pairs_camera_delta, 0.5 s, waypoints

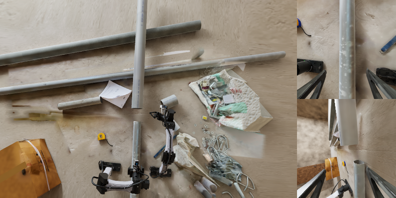R 41 139 1259, -83 -29 48, 42 25 88, 91. L -112 596 1197, -9 -25 96, 99 6 11, 91. Camera 1459, 0 -23 -97

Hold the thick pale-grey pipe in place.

done
